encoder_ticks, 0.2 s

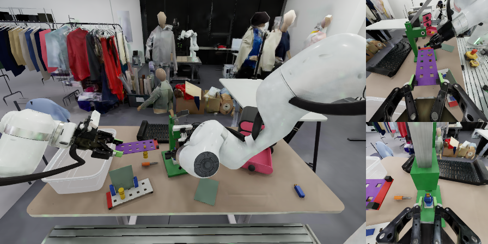R joints 13 9 34 -132 -117 149 136, 469 15 91, 81 23 -55, 27 -96 -2, 31. L joints -40 -31 38 -160 -64 138 122, 408 240 157, 25 -83 -49, -96 -29 0, 71. Camera -118 11 589, 86 -3 -50, -2 -100 2
2195,2145,2431,543,722,3743,3591,31,1598,1695,2486,233,1324,3618,3432,71

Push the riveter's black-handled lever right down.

2197,2096,2437,510,749,3757,3589,30,1598,1695,2486,233,1324,3618,3432,31
